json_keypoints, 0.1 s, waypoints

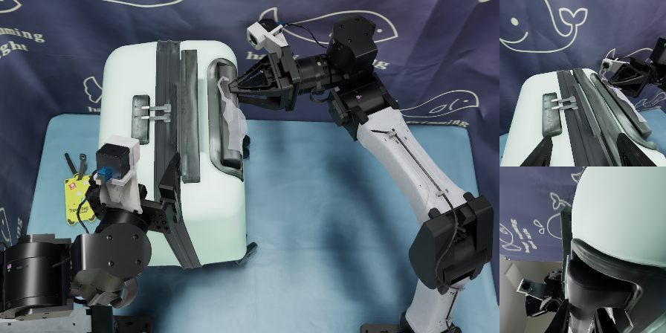R 335 43 398, -29 96 1, 4 2 -100, 24. L 190 148 456, 96 -20 -19, -19 -98 5, 60. Camera -79 10 1061, 40 1 -92, 3 -100 0
{"right": {"points": [369.7, -71.9, 396.4, 334.5, 42.6, 419.7, 336.4, 43.6, 375.6]}, "left": {"points": [75.0, 171.0, 479.6, 182.7, 108.1, 458.2, 198.0, 187.0, 454.4]}}

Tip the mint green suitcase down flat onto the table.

{"right": {"points": [375.3, -61.2, 389.6, 351.5, 56.5, 399.2, 351.3, 56.4, 379.2]}, "left": {"points": [67.8, 161.4, 471.8, 176.9, 101.3, 450.3, 191.0, 179.5, 449.8]}}
